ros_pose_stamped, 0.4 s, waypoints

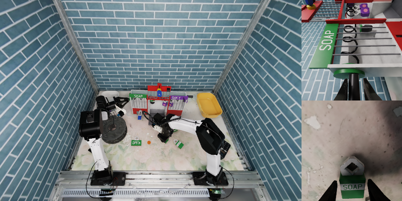R 249 -48 24, 0 -1 -100, 75 -66 1, 49. L 482 230 171, 43 -90 -1, -1 1 -100, 25. Camera -126 60 893, 64 -1 -77, 0 -100 1
right_pose: {position: {x: 0.2493, y: -0.0479, z: 0.0245}, orientation: {x: 0.912, y: 0.410, z: 0.001, w: 0.003}}
right_gripper: {position: 0.0487}
left_pose: {position: {x: 0.4821, y: 0.2305, z: 0.1713}, orientation: {x: -0.157, y: 0.692, z: -0.687, w: 0.154}}
left_gripper: {position: 0.0251}

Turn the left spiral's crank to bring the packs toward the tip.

right_pose: {position: {x: 0.2478, y: -0.0509, z: 0.0504}, orientation: {x: 0.914, y: 0.405, z: -0.001, w: 0.006}}
right_gripper: {position: 0.0497}
left_pose: {position: {x: 0.4876, y: 0.2321, z: 0.1759}, orientation: {x: -0.154, y: 0.691, z: -0.689, w: 0.158}}
left_gripper: {position: 0.0248}
